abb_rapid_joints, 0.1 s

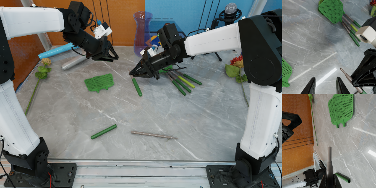R joints 29 111 75 -15 -52 46, 337 34 129, -4 88 -48, 3 -48 -88, 9. L joints -13 102 83 -42 35 -5, 398 117 159, 26 -65 -72, -37 -75 55, 29. Camera -157 -1 541, 68 1 -73, 1 -100 0
T_ROB_R: MoveAbsJ [28.8,111.0,75.3,-14.8,-51.6,46.3], vmax, fine, tool0;
T_ROB_R: g_MoveTo 8.7;
T_ROB_L: MoveAbsJ [-13.1,102.3,82.7,-42.2,34.9,-5.2], vmax, fine, tool0;
T_ROB_L: g_MoveTo 28.9;

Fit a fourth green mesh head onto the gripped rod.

T_ROB_R: MoveAbsJ [26.8,106.1,71.3,-12.0,-55.6,43.3], vmax, fine, tool0;
T_ROB_R: g_MoveTo 0.0;
T_ROB_L: MoveAbsJ [-16.1,105.4,84.4,-52.4,29.8,20.3], vmax, fine, tool0;
T_ROB_L: g_MoveTo 30.3;
